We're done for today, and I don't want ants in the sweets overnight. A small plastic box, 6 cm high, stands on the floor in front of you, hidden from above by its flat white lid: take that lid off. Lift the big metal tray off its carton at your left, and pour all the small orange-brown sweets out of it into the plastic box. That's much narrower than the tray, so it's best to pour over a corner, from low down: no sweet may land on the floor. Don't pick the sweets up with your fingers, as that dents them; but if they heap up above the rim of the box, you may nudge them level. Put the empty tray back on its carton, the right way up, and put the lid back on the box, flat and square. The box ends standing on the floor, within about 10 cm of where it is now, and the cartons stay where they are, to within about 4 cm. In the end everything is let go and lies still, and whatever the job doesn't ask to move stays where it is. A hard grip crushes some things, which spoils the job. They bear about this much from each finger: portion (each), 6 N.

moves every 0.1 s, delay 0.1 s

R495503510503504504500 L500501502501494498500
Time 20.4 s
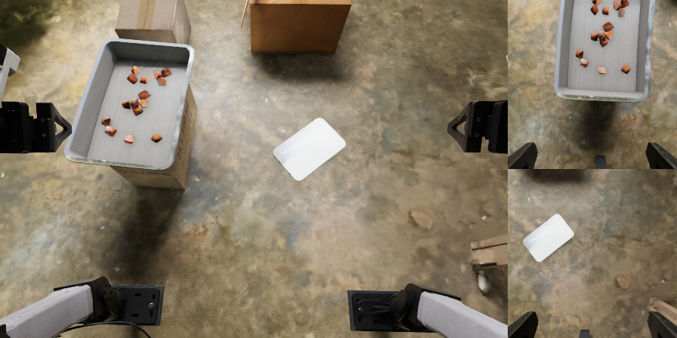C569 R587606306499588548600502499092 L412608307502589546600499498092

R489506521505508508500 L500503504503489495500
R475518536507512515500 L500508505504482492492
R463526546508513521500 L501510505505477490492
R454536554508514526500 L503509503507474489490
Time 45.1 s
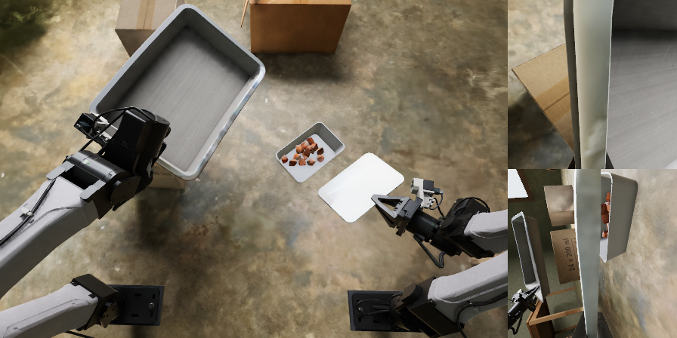C569 R572684299428530562519595475006 L437648319476575562559461571009

L481524480492483480492
L482524481492483479492
L484525484493484480492
L485525486493485480492
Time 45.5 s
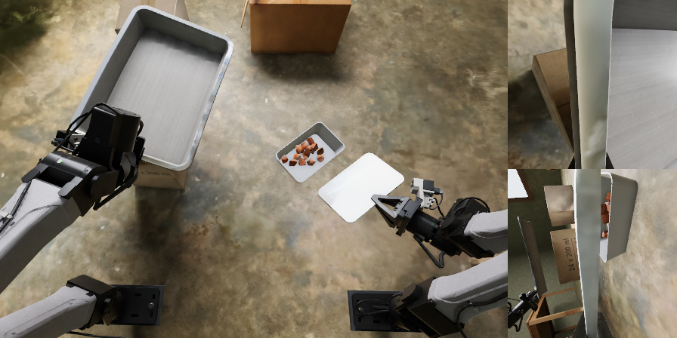C569 R572684299428530562519595475006 L430651317481581555532452581009

L488528489494488484492
L491529492496491486492
L495534490495496493492
L499536490495500497492
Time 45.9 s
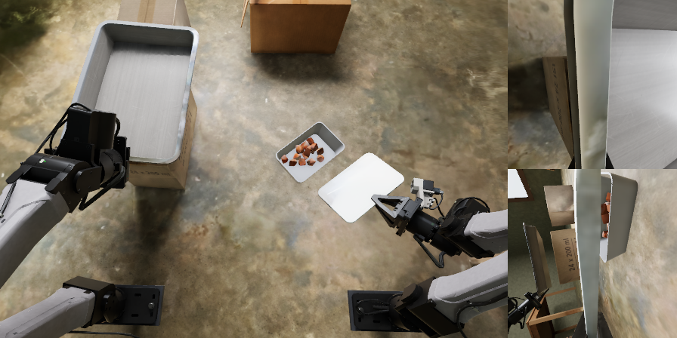C569 R572684299428530562519595475006 L424656316485585550509451587009

L502529492496503500492
L502523495497504501492
L502517496497504501492
L502515497497504501492
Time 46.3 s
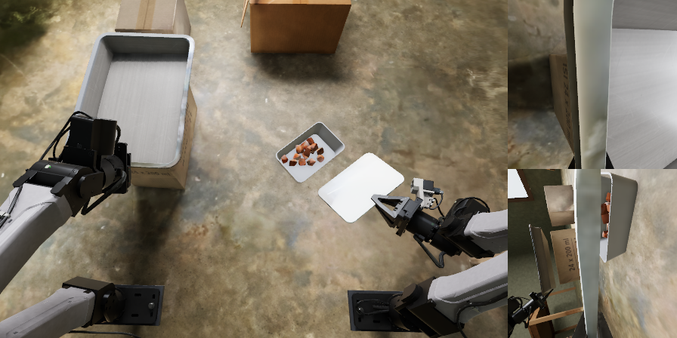C569 R572684299428530562519595475006 L424660314486586549506452587009

L501516495496504501492
L501517494496504502492
L500515494496503502492
L500510495497503502492
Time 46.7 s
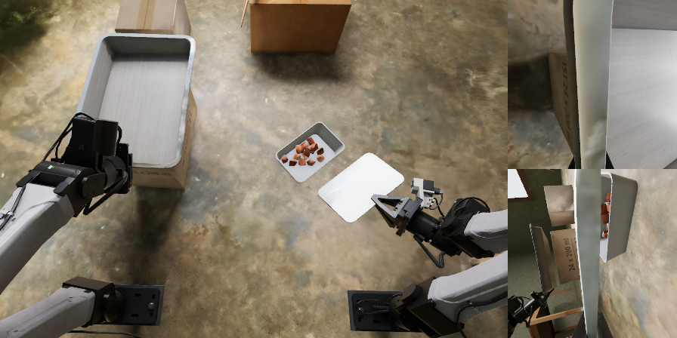C569 R572684299428530562519595475006 L424662314487587548506452588009

L501504498499503501492
hold
hold
hold
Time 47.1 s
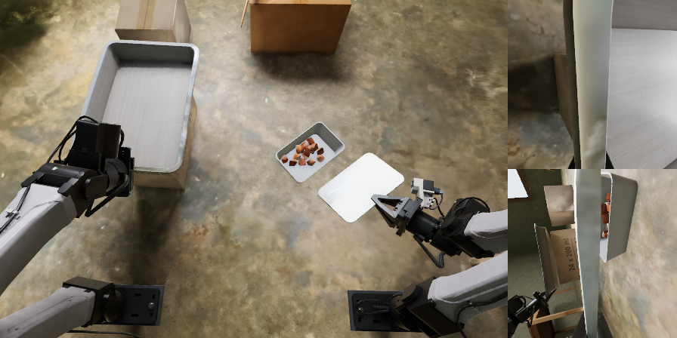C569 R572684299428530562519595475006 L424664313487588547508454589009

hold
hold
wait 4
L500503503502499500492
L500507506504499501492
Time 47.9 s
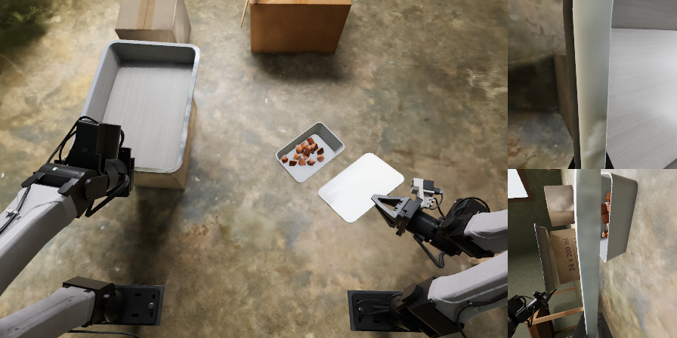C569 R572684299428530562519595475006 L424665313487588547509454588009

L499510505503499501492
L499510504
L499510504
L498511503500499501492
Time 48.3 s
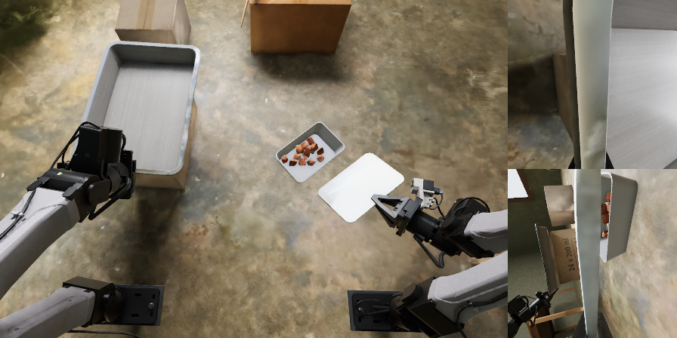C569 R572684299428530562519595475006 L424667313488587548509452588009

L498509502
L498506501
L498504501
L498503501
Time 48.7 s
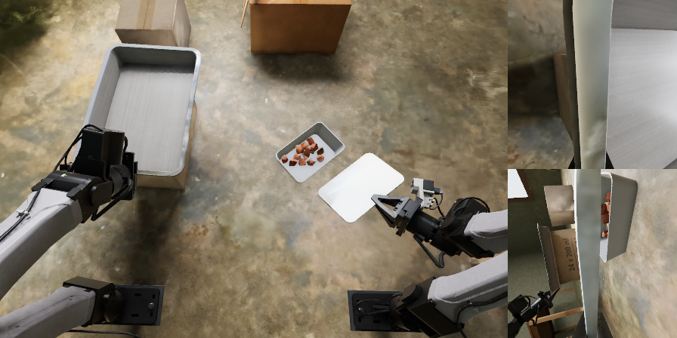C569 R572684299428530562519595475006 L424669313488587548509453588009

L498502501499499501514
L498502500499499501509
L498501500498499501524
L498503496496499502515
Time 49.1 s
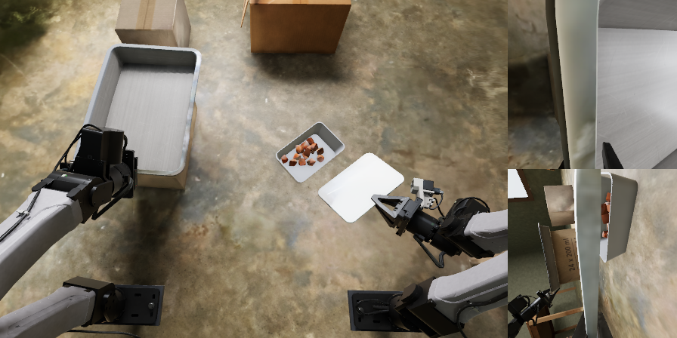C569 R572684299428530562519595475006 L424668315488585551509450586022

L498504494495499502509
L497506491494499502500
L496507490493498502500
L496507490493499502500
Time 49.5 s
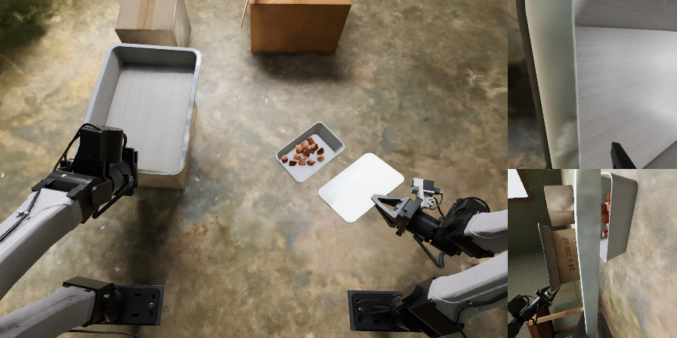C569 R572684299428530562519595476006 L424668316488584553508448585034

L496506490493499502500
L496506490493499502500
L496506490494499502500
L497507490495499502500
L498506491495499501500
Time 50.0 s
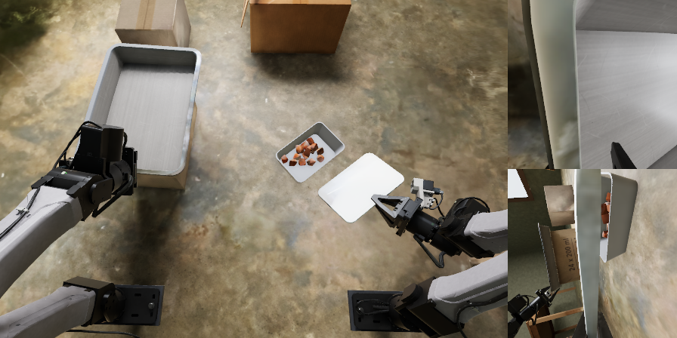C569 R572684299428530562519595476006 L424668316487585551509450586034

L499505493497500500500
L500504496
L501502499
L501501499
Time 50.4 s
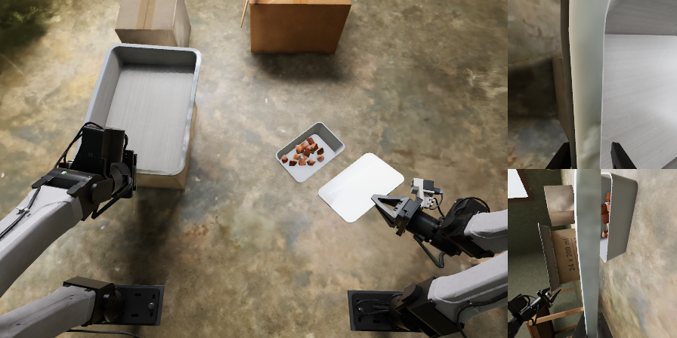C569 R572684299428530562519595476006 L423669314486586548508453588034

L501501499
L501501499
L501502499
L501501499
L501501499
L501501499
L501501499
L501501499
L501496488497499500500
L501490477494499501500
L501478469493499501500
L502467468494499501500
L502454472496498502500
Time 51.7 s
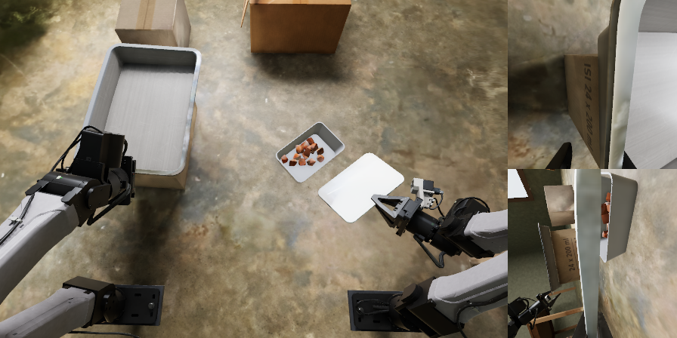C569 R572684299428530562519595476006 L424666308486588544508456590034

L502447474497498502500
L507440482501501503500
L512435491504504505500
L537449511508517507490
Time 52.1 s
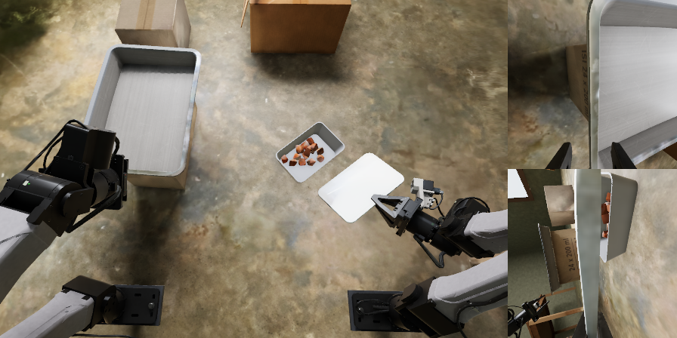C569 R572684299428530562519595476006 L428650304489588546510455589034

L559464528511527509490
L573484535509535511486
L580488542510538512491
L584485546514540511488
